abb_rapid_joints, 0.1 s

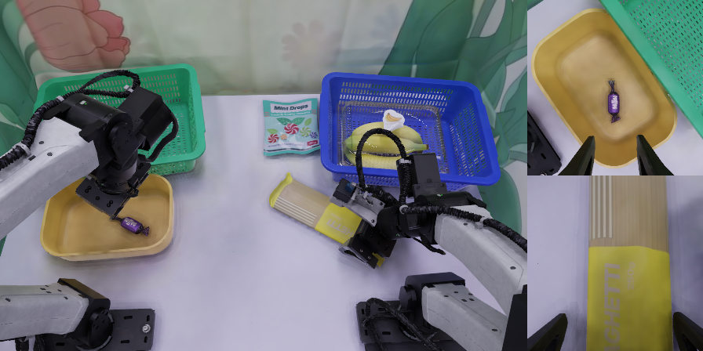R joints 3 57 19 -34 -26 -50, 172 -197 28, 25 45 -86, 85 -53 -3, 94. L joints -29 74 59 -76 -21 -89, 202 237 147, 18 32 -93, 87 -50 -1, 39. Camera -128 -9 768, 50 -2 -87, -3 -100 0
T_ROB_R: MoveAbsJ [3.0,57.1,18.7,-33.5,-26.1,-50.5], vmax, fine, tool0;
T_ROB_R: g_MoveTo 94.0;
T_ROB_L: MoveAbsJ [-29.4,73.9,59.4,-75.7,-21.5,-89.2], vmax, fine, tool0;
T_ROB_L: g_MoveTo 39.0;

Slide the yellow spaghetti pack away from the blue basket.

T_ROB_R: MoveAbsJ [5.5,58.9,17.4,-27.3,-24.3,-47.0], vmax, fine, tool0;
T_ROB_L: g_MoveTo 40.0;
